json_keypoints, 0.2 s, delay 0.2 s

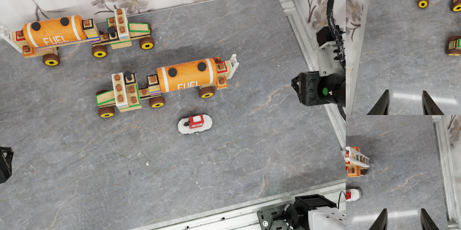R 314 -342 234, 51 -6 -86, -9 -100 2, 46. L 297 359 235, 50 5 -87, 10 -100 0, 46. Camera 162 7 759, 26 -6 -96, -22 -98 0
{"right": {"points": [253.1, -334.3, 337.0, 316.7, -308.8, 233.2, 311.0, -374.2, 234.4]}, "left": {"points": [237.3, 353.0, 338.7, 300.4, 325.8, 234.8, 293.9, 392.0, 234.8]}}

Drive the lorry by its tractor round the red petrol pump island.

{"right": {"points": [250.1, -347.7, 339.9, 311.5, -319.4, 235.4, 307.4, -385.7, 236.2]}, "left": {"points": [237.4, 353.0, 338.6, 300.5, 325.6, 234.8, 293.9, 392.1, 234.8]}}
